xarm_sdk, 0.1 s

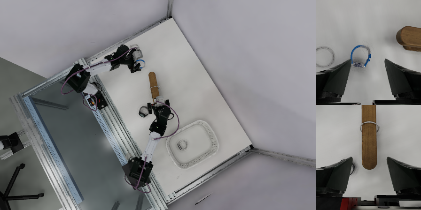R 340 32 130, 29 80 -52, 94 -35 -1, 85. L 368 341 78, 74 -25 -62, -23 -97 12, 84. Camera 246 -106 1397, 7 10 -99, 86 -51 1
right.set_servo_cartesian([339.7, 32.4, 129.9, -178.8, -58.8, 68.8])
right.set_gripper_position(850)
left.set_servo_cartesian([367.6, 341.1, 78.2, 169.3, -50.8, -4.9])
left.set_gripper_position(837)

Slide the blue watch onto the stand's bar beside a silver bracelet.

right.set_servo_cartesian([340.0, 32.0, 129.9, -178.8, -58.7, 68.6])
left.set_servo_cartesian([380.5, 345.8, 78.5, 176.5, -59.1, -18.9])
left.set_gripper_position(846)
